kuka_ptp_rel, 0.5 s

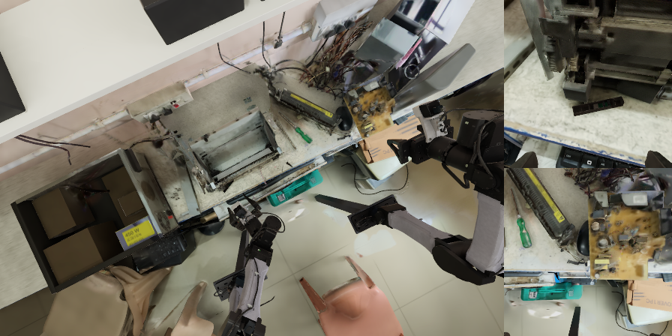R joints -13 75 100 -83 -5 -12, 276 -358 326, 51 -3 -86, -2 -100 2, 92. L joints -50 86 26 9 -51 -43, 292 179 68, 85 21 -47, 23 -97 -2, 76. Camera 355 87 959, 4 -2 -100, -44 -90 0

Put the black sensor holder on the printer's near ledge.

L: PTP_REL {A1 2.09, A2 6.36, A3 -1.18, A4 10.28, A5 1.51, A6 2.94}
L: GRIP(75.1)
